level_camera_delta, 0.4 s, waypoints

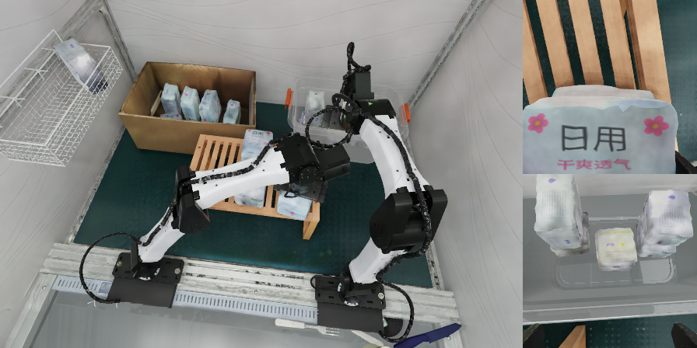R 268 621 584, 14 77 62, 98 -2 -19, 91. L 125 672 378, 11 93 34, 95 -1 -31, 91. Camera 879, 2 85 53, 100 -3 0

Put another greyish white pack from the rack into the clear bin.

R500500500500500500501 L501513500497500503476
